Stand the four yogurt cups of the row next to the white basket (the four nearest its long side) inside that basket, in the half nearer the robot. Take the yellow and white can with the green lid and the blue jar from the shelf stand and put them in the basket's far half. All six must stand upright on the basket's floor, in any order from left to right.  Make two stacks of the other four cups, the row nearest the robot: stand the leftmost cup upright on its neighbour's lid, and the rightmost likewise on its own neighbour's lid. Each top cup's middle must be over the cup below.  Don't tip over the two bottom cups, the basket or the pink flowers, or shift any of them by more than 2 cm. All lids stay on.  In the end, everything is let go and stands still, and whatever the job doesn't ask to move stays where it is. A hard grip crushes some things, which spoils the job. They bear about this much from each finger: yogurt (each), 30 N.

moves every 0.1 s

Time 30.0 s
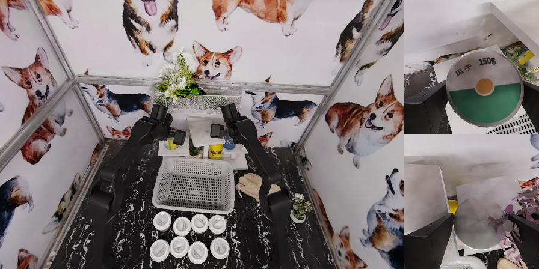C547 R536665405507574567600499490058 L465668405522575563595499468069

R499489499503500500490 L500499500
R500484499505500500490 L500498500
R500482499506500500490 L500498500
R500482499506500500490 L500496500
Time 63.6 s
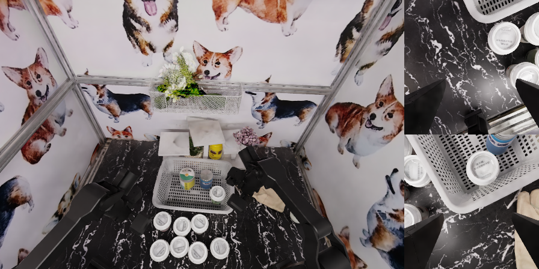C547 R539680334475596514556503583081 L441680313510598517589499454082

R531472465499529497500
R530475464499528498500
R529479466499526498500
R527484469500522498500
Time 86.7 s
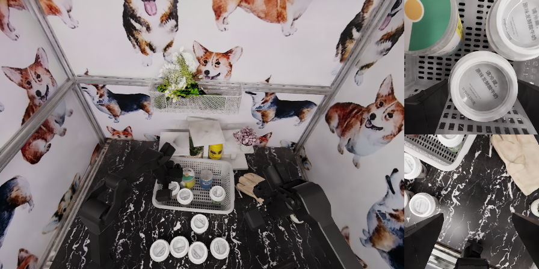C547 R556667313490597524591500542081 L469709356524597500504499400071

L500503500
hold
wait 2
L500501500500500500514
L500501500500500500511
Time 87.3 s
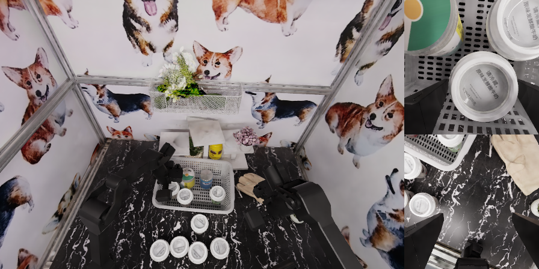C547 R556667313490597524591500542081 L469709356524597500503499400081

L499501500500500500506
hold
hold
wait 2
L499494499
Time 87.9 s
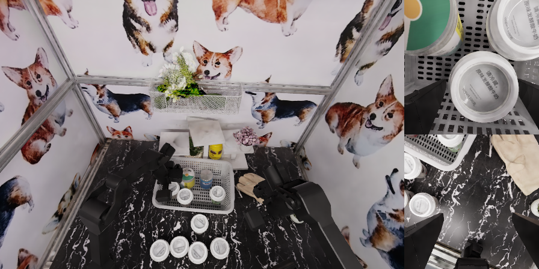C547 R556667313490597524591500542081 L469709356524597500503499400081

L497488499
L496485499
L496485500
L496485500
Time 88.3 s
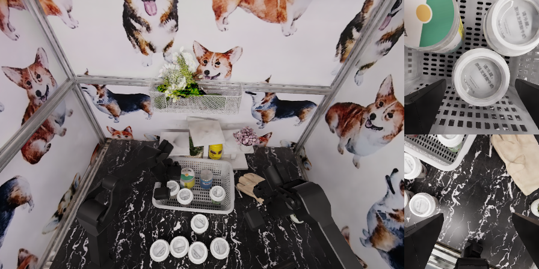C547 R556667313490597524591500542081 L468703356524597500504499400081

L496487500
L496487499
L496486499
L496485500
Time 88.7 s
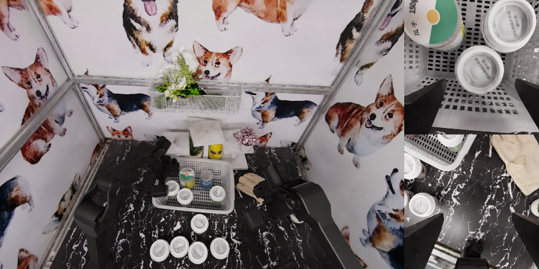C547 R556667313490597524591500542081 L466698356524597500504499400081

L497485500
L496485500
L496487499
L498493500
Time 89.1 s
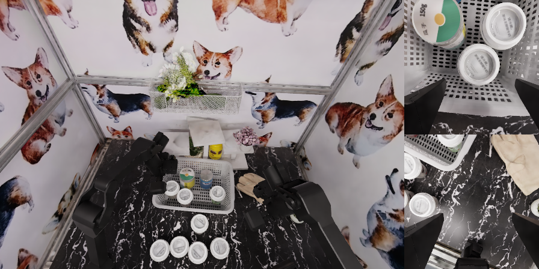C547 R556667313490597524591500542081 L464693356524597500504499400081

L500498500
hold
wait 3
L502500498500499500500
L505500491499498501500
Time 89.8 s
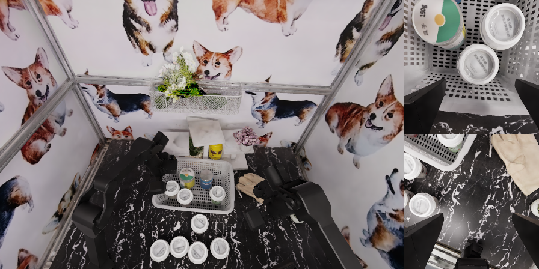C547 R556667313490597524591500542081 L465693355524597500504499400081

L510499481498497502500
L515500471496495503500
L516501462496493503500
L516502455495492504500
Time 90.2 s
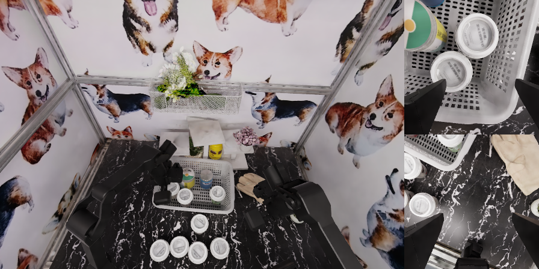C547 R556667313490597524591500542081 L470693343520598497512495401081

L514503450495491505500
L511505447496490505500
L506507445497489506500
L503507446498489506500
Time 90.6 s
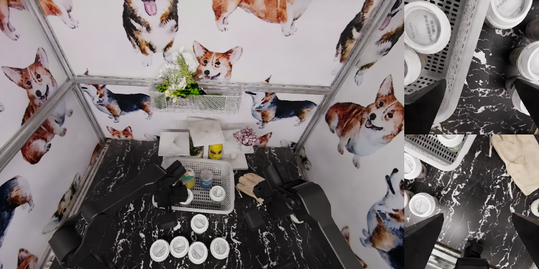C547 R556667313490597524591500542081 L473694321512599495525492404081

L497509448499489506500
L493510451500490505500
L490511457500490505500
L489511463500491504500
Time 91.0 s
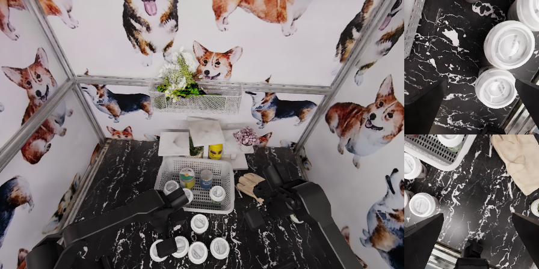C547 R556667313490597524591500542081 L469698303504600497539496408081

L488510469501492503500
L489509475501493503500
L491507482501495502500
L495504491501497501500
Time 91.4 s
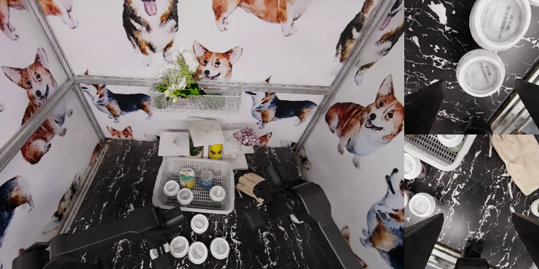C547 R556667313490597524591500542081 L465701294501600499547499412081

L497502497
hold
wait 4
L501510501
L502529501
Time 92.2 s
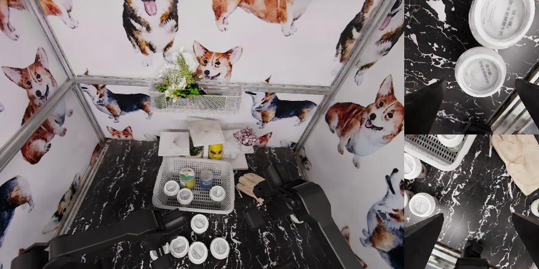C547 R556667313490597524591500542081 L465704294500600500547500412081

L501535500
L500520500
L501505501
hold
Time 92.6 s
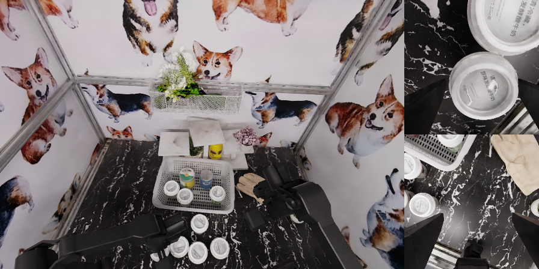C547 R556667313490597524591500542081 L465711294500600500547500412081

hold
hold
L501500500500500500495
L501500500500500500495
L500500500500500500492
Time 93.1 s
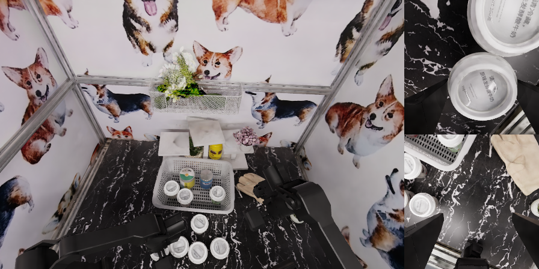C547 R556667313490597524591500542081 L465711294500600500547500412073

L500500500500500500492
L500500500500500500492
L500500500500500500492
L500500500500500500495
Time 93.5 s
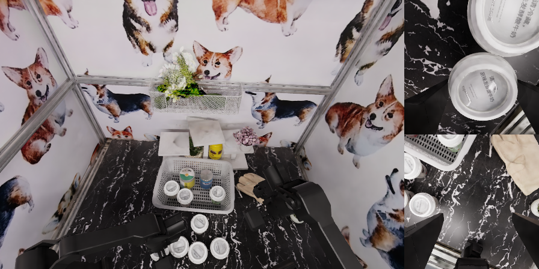C547 R556667313490597524591500542081 L465711294500600500547500412069

L500500500500500500495
L499494499500500500506
L498488499
L498485498
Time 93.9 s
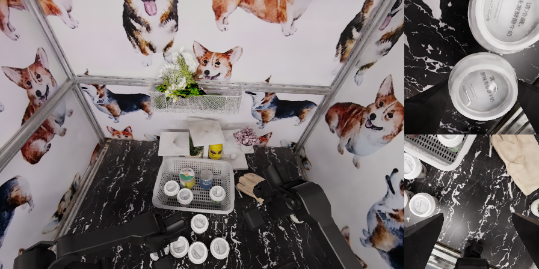C547 R556667313490597524591500542081 L465709294500600500547500412069

L497485499
L498485499
L499490499
L499490499
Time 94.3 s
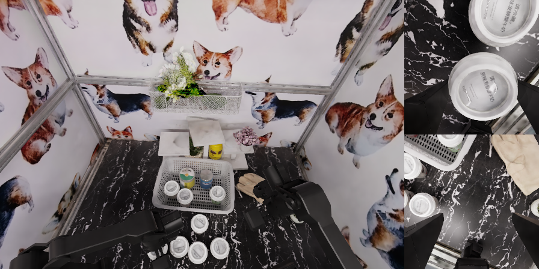C547 R556667313490597524591500542081 L464703293500600500547500412069

L500487500
L500484501
L500485500
L500485500
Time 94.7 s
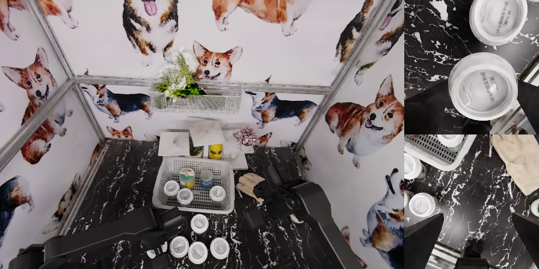C547 R556667313490597524591500542081 L464698293500600500547500412069

L500487500
L500488500
L500486500
L500484500
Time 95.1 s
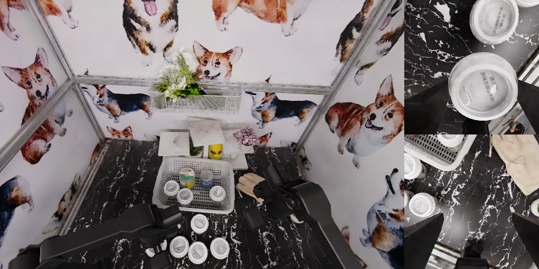C547 R556667313490597524591500542081 L464692293500600500547500412069

L499484500
L500485501
L500489500
L500494500
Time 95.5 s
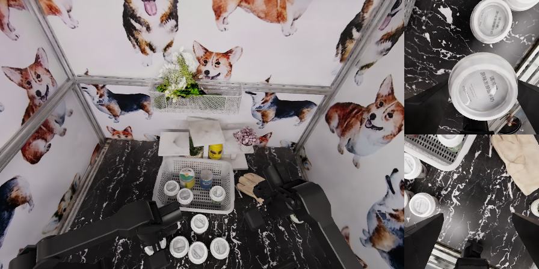C547 R556667313490597524591500542081 L464687293500600500547500412069

L500498500
hold
hold
L511498503
L535496511
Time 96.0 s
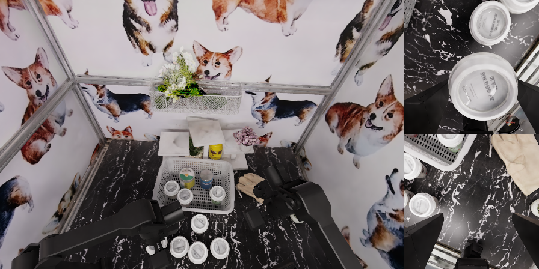C547 R556667313490597524591500542081 L467687294500600500547500412069

L555497516
L550500512500499499500
L525501505
L505501501
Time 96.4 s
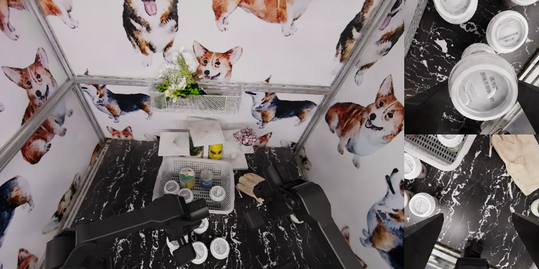C547 R556667313490597524591500542081 L482687297500600500548500412069

hold
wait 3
L500501500
L501503500
L500505501
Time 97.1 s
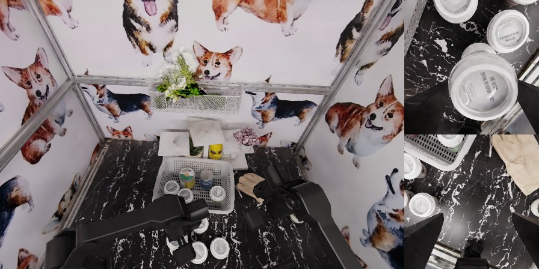C547 R556667313490597524591500542081 L482688297500600500548500412069

L500505500
L500505500
L500505500
L501505500
